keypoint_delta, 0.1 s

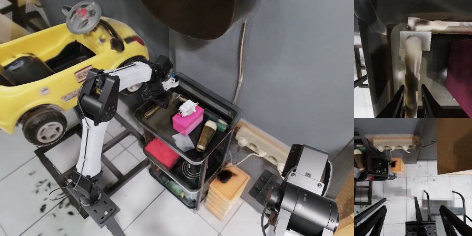R 244 562 199, 33 88 34, 72 -1 -69, 95. L -65 806 717, 16 97 17, 76 -1 -65, 32. Camera 862, 0 78 62, 100 0 0

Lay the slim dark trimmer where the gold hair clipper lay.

R500500500 L503539502480501510505500485
